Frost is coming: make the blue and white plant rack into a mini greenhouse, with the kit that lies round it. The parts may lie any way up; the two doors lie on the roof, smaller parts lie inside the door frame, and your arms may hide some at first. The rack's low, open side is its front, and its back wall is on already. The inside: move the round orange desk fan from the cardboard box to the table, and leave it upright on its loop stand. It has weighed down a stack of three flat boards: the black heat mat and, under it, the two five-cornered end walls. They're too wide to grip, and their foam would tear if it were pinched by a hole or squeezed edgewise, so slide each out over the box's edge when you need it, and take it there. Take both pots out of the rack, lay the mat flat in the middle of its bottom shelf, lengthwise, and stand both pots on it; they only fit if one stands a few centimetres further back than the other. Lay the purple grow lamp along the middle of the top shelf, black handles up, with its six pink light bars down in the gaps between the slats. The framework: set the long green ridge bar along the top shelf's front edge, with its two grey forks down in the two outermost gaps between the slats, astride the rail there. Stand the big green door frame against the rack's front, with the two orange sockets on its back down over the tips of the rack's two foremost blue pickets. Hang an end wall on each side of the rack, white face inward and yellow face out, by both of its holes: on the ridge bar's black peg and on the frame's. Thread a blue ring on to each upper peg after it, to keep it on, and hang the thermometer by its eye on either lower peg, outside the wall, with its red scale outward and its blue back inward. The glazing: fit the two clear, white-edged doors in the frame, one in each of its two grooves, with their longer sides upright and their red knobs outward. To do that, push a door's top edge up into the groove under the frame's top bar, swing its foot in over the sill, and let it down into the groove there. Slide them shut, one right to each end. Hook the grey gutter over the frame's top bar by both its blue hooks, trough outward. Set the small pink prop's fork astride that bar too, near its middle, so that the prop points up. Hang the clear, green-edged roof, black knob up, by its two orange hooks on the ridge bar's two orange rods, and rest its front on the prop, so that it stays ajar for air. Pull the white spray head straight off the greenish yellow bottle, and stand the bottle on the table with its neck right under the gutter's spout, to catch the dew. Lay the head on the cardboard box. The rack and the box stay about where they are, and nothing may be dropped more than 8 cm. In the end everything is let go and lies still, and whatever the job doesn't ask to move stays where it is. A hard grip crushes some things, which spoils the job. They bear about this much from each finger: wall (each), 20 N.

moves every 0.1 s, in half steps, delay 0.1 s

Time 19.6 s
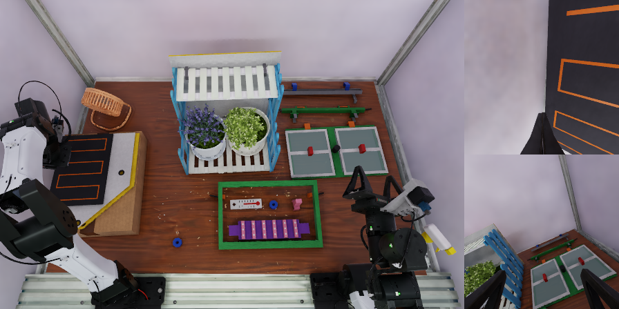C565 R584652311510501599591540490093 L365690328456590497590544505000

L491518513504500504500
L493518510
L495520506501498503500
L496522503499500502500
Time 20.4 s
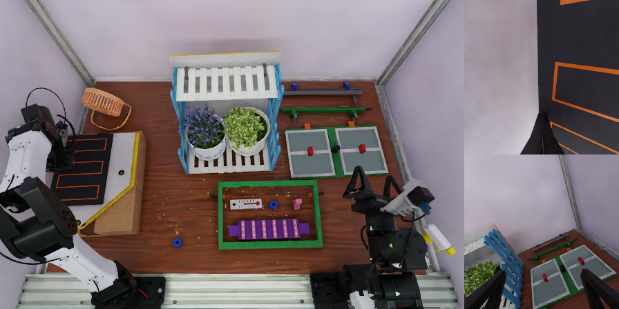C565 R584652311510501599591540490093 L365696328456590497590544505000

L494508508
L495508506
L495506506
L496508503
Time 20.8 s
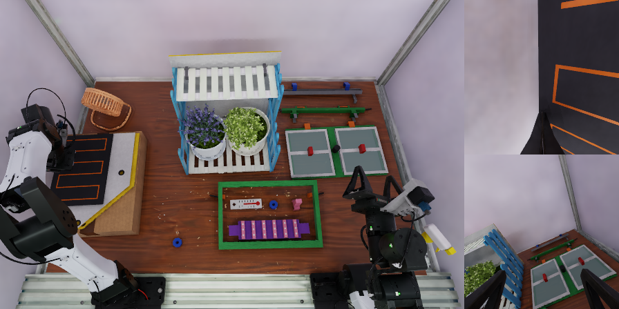C565 R584652311510501599591540490093 L365696328456590499590544505000

L497508501
L498508499
L499508497
L499508497
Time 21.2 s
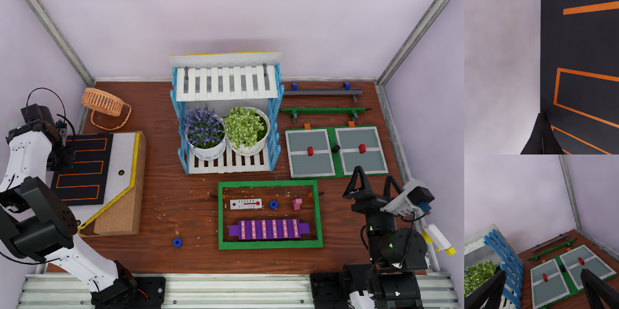C565 R584652311510501599591540490093 L364696329455589499589545506000

L499506497
hold
hold
hold
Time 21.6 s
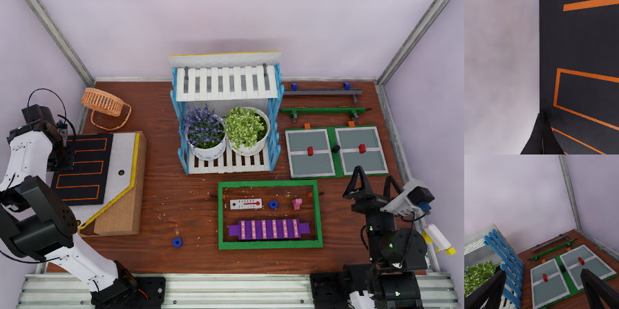C565 R584652311510501599591540490093 L364697329455589498589545505000

L500504500
L500506500
L501506498
L503506499
L503506499
L503506499
L503506499
L503506499
L503506499
L503506499
L498494495497498496500
L494484490497496496500
L486484482497492496500
L478484476501488498500
L477486475503486499500
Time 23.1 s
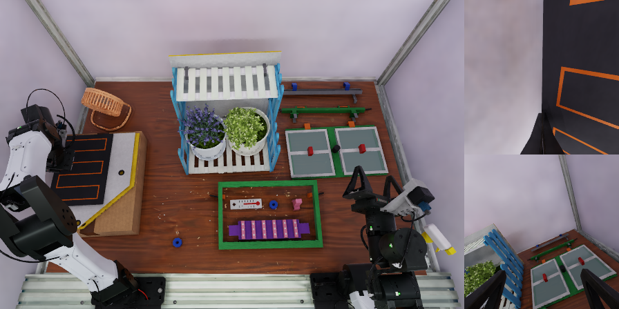C565 R584652311510501599591540490093 L363697328455589497589545506000

L481486480503486499500
L487486485504488500500
L494490490504492500500
L495496493504492502500
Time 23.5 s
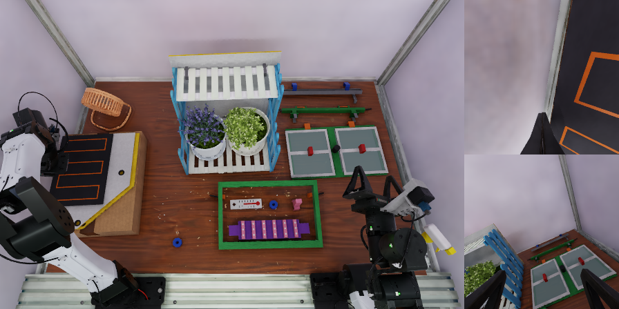C565 R584652311510501599591540490093 L360697324456589494589545510000

L495500491502494501500
L494498495504494502500
L492494498505494503500
L491492500505494503500
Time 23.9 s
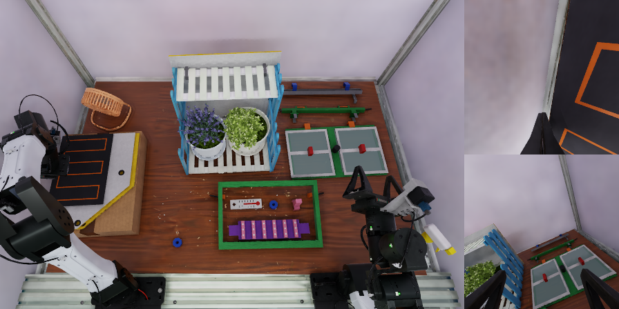C565 R584652311510501599591540490093 L361698323457590492589544510000

L492488503505496503500
L492488503505496503500
L493488501505496503500
L495488502505496503500
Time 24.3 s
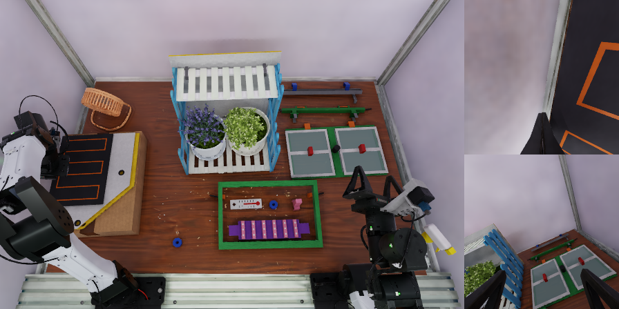C565 R584652311510501599591540490093 L360699323456590492589544510000

L495488502504496502500
L496488503
L496488503
L498488504
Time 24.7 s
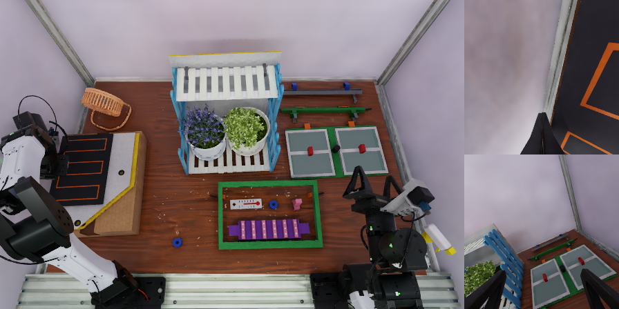C565 R584652311510501599591540490093 L360699323456590492589544512000

L498488504
L498490504
L499490502
L500494500
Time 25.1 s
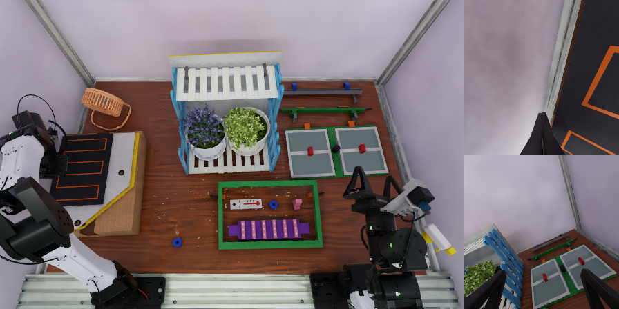C565 R584652311510501599591540490093 L360698323456590493589545513000

L500496500
L500496500
L500496500
hold
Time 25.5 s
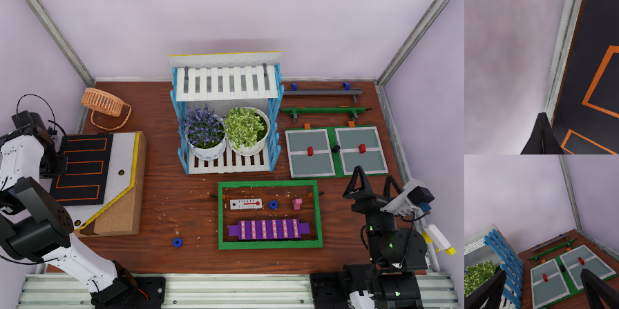C565 R584652311510501599591540490093 L360698323456590493589544513000

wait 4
L513498511502504501500
L525496521502508501500
L533498528502512501500
L538500532500514500500
L539502530500512500500
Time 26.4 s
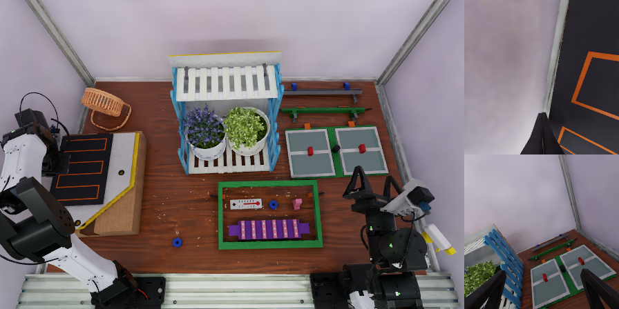C565 R584652311510501599591540490093 L362697325455589494589545510000

L536502527500510500500
L545506518503504499500
L556508512504498497500
L569510505502496496500
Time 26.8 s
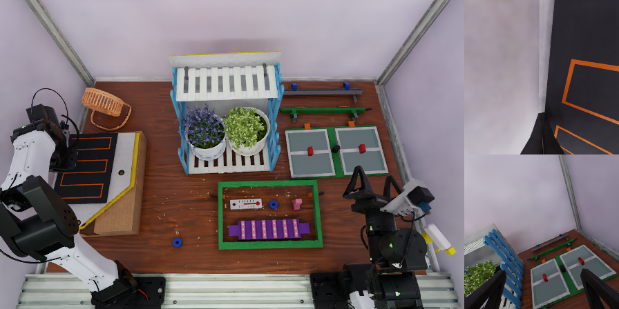C565 R584652311510501599591540490093 L367696329454589497588546507000

L574514499500496496500
L577516493497496496500
L576516491496496496500
L553514488495496497500
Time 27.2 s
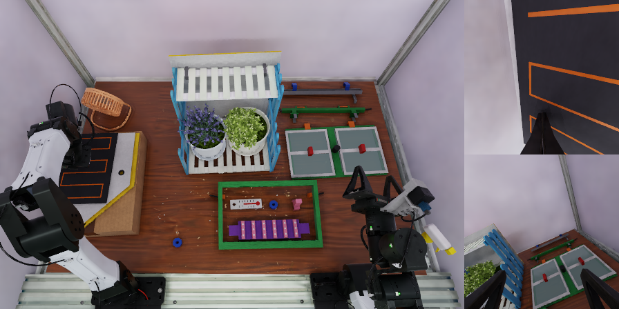C565 R584652311510501599591540490093 L377696331455589499589545508000

L546514487495496497500
L542514487496496500500
L545514486
L537512489
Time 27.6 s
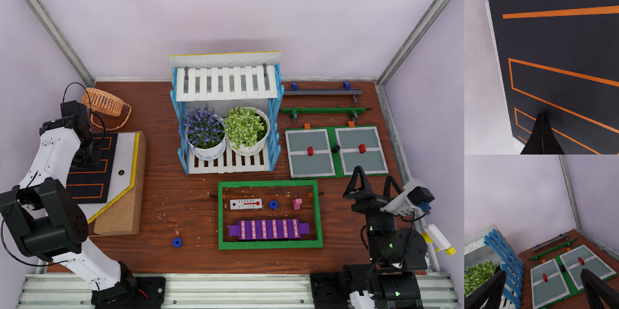C565 R584652311510501599591540490093 L383696331455589499589545509000

L532512489494500499500
L526510488494500499500
L528512489494502499500
L529512492494504499500
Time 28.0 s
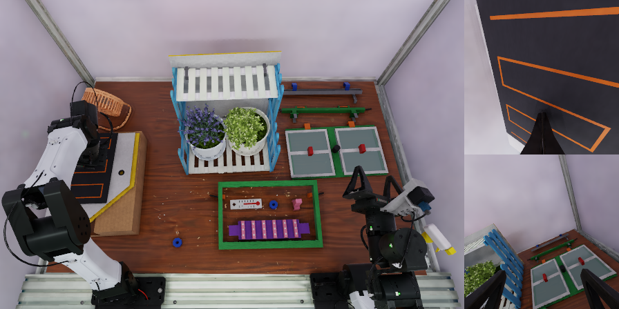C565 R584652311510501599591540490093 L388696332455589499589545509000

L527510491494504499500
L526512488494504499500
L523512489494504499500
L520512487494502499500
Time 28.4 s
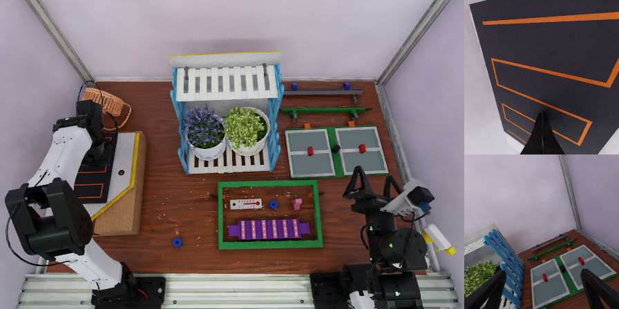C565 R584652311510501599591540490093 L391696332455589500589545507000

L513512487494502499500
L511512487494500499500
L509512487494500499500
L509512487494500499500
L509512487494502499500
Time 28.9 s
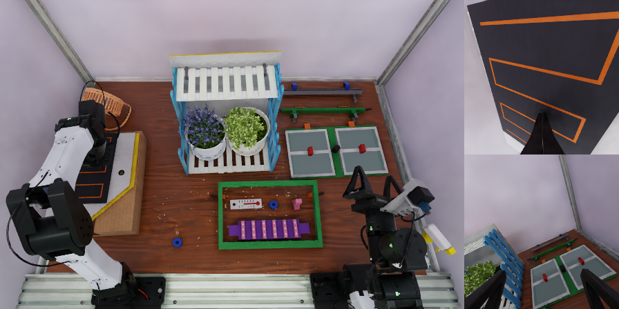C565 R584652311510501599591540490093 L392696332455589500589545507000

L508510488494502499500
L506510492
L505510494
L505510494
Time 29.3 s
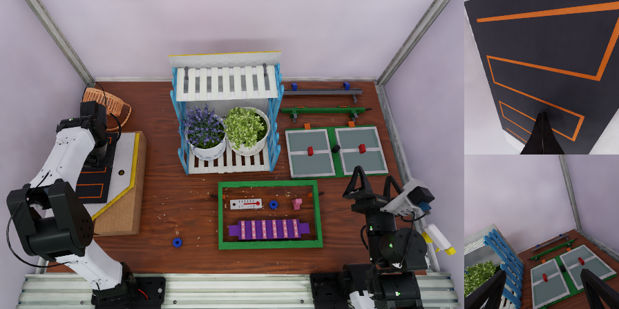C565 R584652311510501599591540490093 L392697332455589500589545506000

L504510496
L504510496
L504508496
L504508496
L503508495
L504508496
L504508496
L503508495
L503508495
L503508495
L502506496
L498484486492502498500
L492460476486504497500
L464452478488506496500
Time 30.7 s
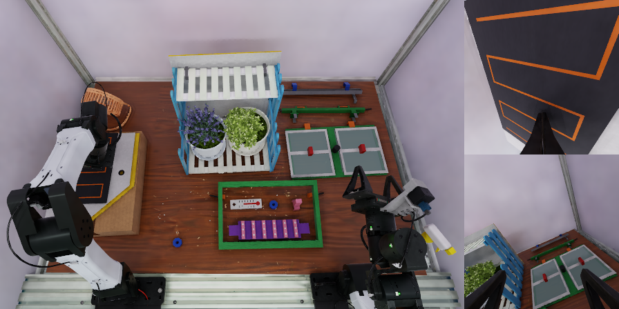C565 R584652311510501599591540490093 L392697331454589499589546506000

L434444494500506500500
L422448513511504505500
L412452517515502505500
L411454523515502505500
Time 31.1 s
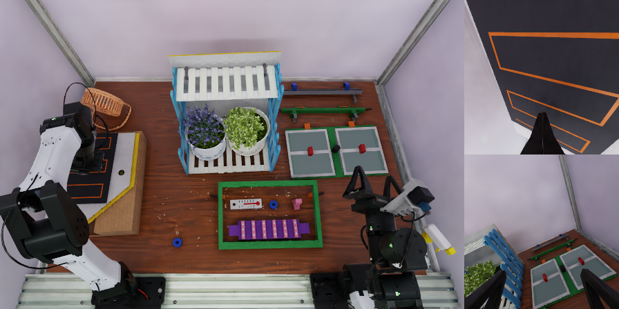C565 R584652311510501599591540490093 L386694325459591490591541502000

L407454526517500506500
L422460526516500508500
L433470523513500509500
L441476524514500512500
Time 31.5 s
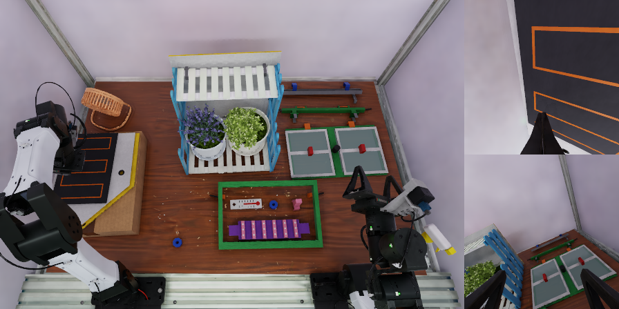C565 R584652311510501599591540490093 L376692323461592490592539505000

L438474525515498514500
L437472524517496515500
L439470528517498515500
L445468531517498515500
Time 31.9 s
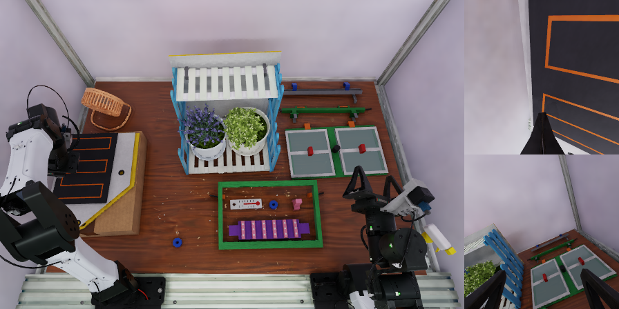C565 R584652311510501599591540490093 L372693321462592489592539507000

L447468532516500517500
L447468530516498517500
L447468530516498517500
L447468530516498517500
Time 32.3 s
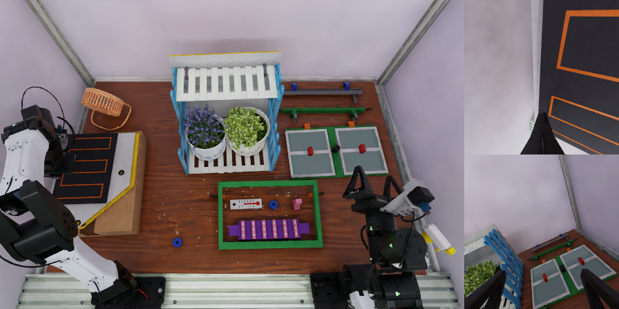C565 R584652311510501599591540490093 L369693321462592488592539508000

L452466530516500517500
L455464532516500517500
L460464532516500517500
L462464532516500517500
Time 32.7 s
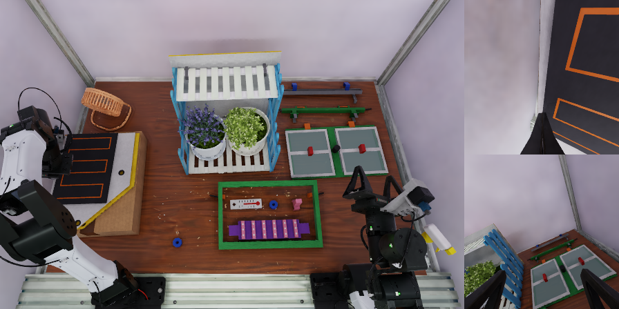C565 R584652311510501599591540490093 L368693321462592488592539509000

L463466531514500516500
L463466531514500516500
L467470526513500515500
L477480515508500511500
L488490507504500506500
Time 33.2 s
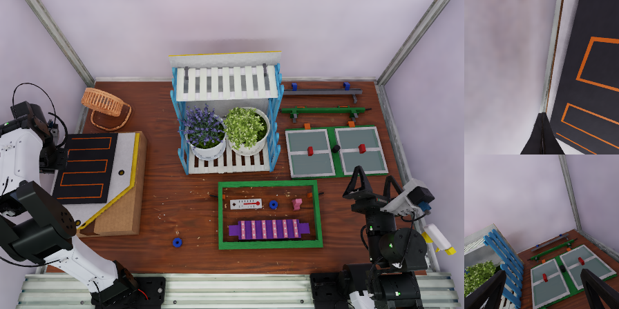C565 R584652311510501599591540490093 L364690324458590493590543511000

L493494501
L497496501
hold
hold
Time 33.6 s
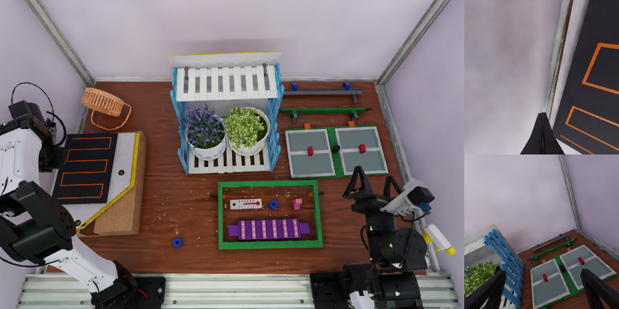C565 R584652311510501599591540490093 L363689325456589494589545511000

hold
L497512505502500501500
L495522511505500503500
L492532512505500503500
L494538508
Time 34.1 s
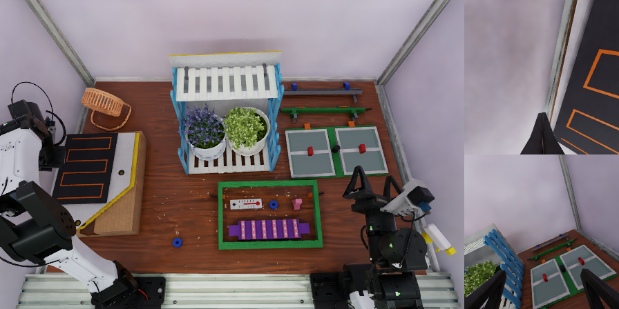C565 R584652311510501599591540490093 L362689326454589497588546513000

L501538498
L504538493
L507538486494500495500
L508534484492500494500
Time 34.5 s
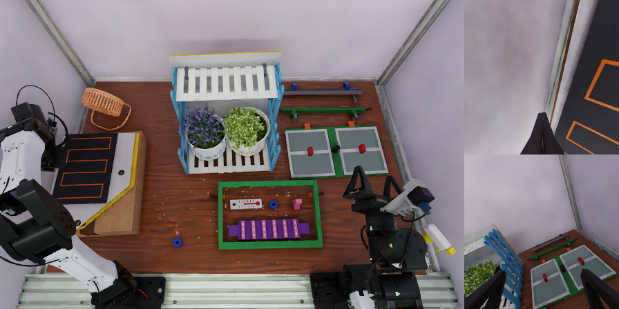C565 R584652311510501599591540490093 L361692327453588498588546513000

L507532486492500494500
L510534485492500494500
L510534485492500494500
L509530487494502495500
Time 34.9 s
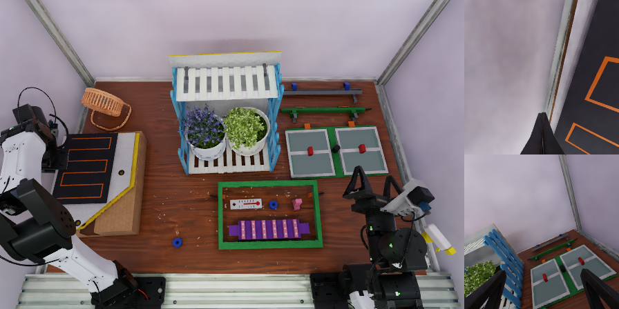C565 R584652311510501599591540490093 L361694326454589497588546513000

L508526488494500495500
L507524490494500495500
L507522490494500495500
L507522490494500495500
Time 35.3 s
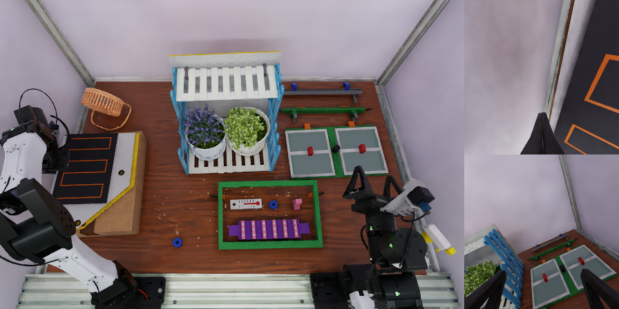C565 R584652311510501599591540490093 L362695326454589497588546512000

L507520490496500496500
L506514492
L504508496
hold
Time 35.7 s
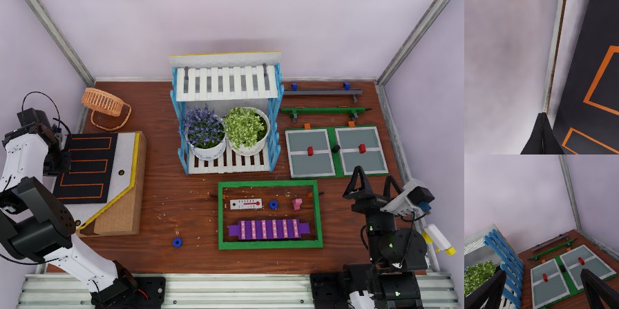C565 R584652311510501599591540490093 L362697325456589494589545511000

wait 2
L514500512500506500500
L529500523500510500500
L537500529500512500500
L541500534500514500500
L541500529502512501500
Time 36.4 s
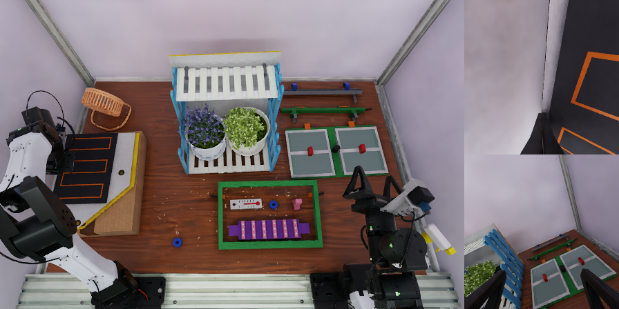C565 R584652311510501599591540490093 L365697327456589496589545508000

L541500525502508501500
L551500514502502501500
L563500509503496499500
L573498501503494499500
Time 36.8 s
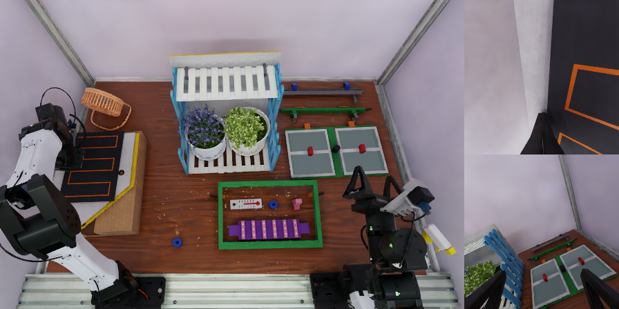C565 R584652311510501599591540490093 L369698330455589497589545504000

L585498500503494495500
L571498497501496494500
L567498495502498492500
L563498491500498491500
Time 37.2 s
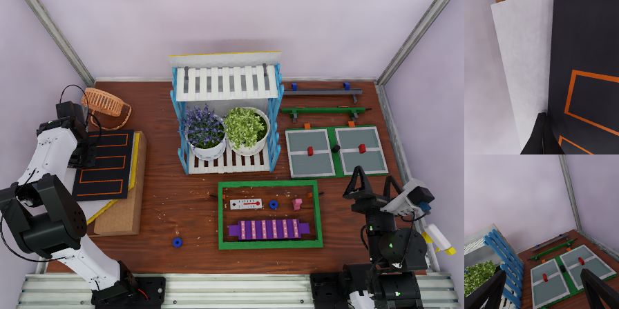C565 R584652311510501599591540490093 L378698332452588498587548506000

L565498490500498491500
L555498492500500491500
L549498491500500491500
L546498489498500490500
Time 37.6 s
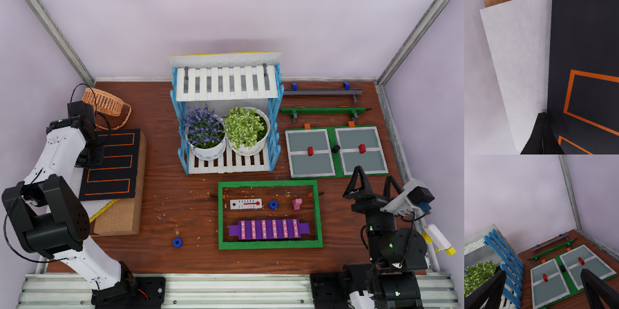C565 R584652311510501599591540490093 L384698333452587499587548506000

L547498490497502492500
L546498492497504492500
L546498492497504492500
L545498491497504492500
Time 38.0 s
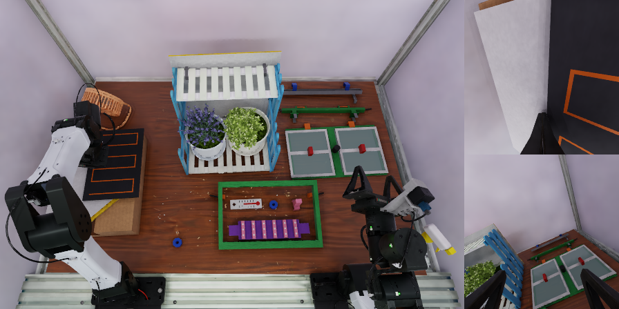C565 R584652311510501599591540490093 L387698333451587499587548505000

L545498491497504492500
L538498490498502490500
L532498489498502490500
L528498489500500491500
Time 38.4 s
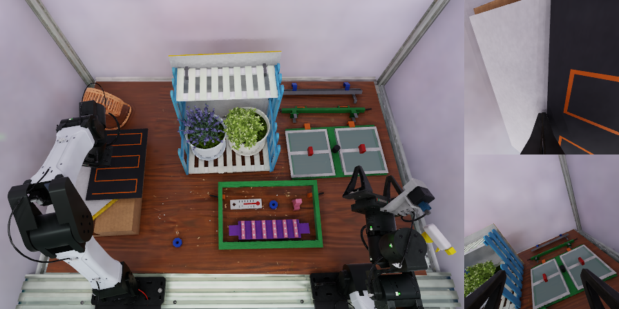C565 R584652311510501599591540490093 L389698333451587499587549504000

L528498489500500491500
L528498489500500491500
L528498489498500490500
L523498489497502492500
L515498492
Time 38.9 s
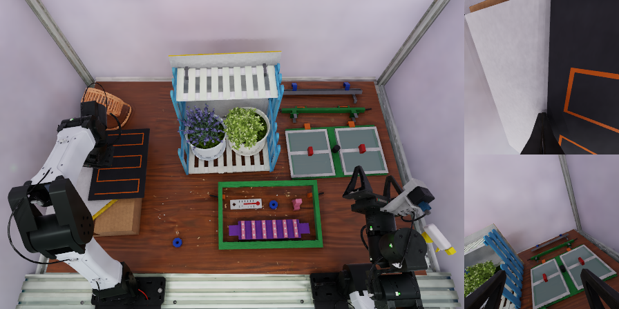C565 R584652311510501599591540490093 L391698333453588499588547504000

L507498495
hold
hold
L496498498
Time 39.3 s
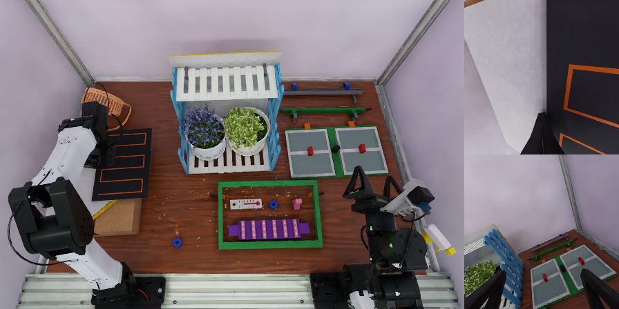C565 R584652311510501599591540490093 L393698332456590499590544503000

L496498500
L496498500
L496498500
hold
L496472494498500499500
L497446487497500496500
L521432502507506495540
L543424526524512496540
L556430536533516496530
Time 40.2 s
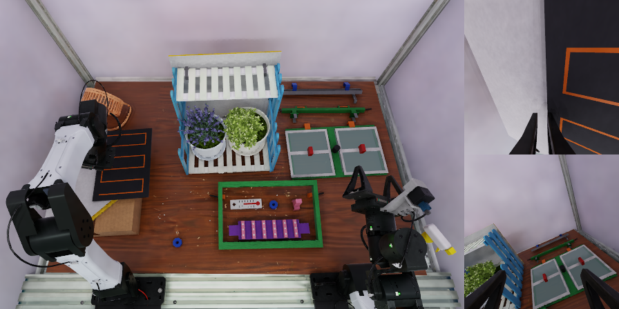C565 R584652311510501599591540490093 L395694329459591497591541501026

L568436538534520494505
L570446530533522492500
L559458525529520492500
L562458519529524490500
